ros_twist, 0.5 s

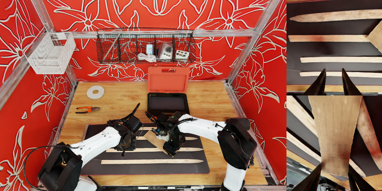R 200 -83 45, -15 -6 -99, 74 -66 -7, 58. L 217 162 66, 19 2 -98, -1 -100 -2, 37. Camera -124 69 875, 65 0 -76, -1 -100 -1

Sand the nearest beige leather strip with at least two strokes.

right_twist: {linear: {x: 0.000, y: 0.001, z: -0.015}, angular: {x: 0.00, y: 0.00, z: 0.00}}
right_gripper: {position: 0.045}
left_twist: {linear: {x: 0.000, y: 0.000, z: 0.000}, angular: {x: 0.00, y: 0.00, z: 0.00}}
left_gripper: {position: 0.037}
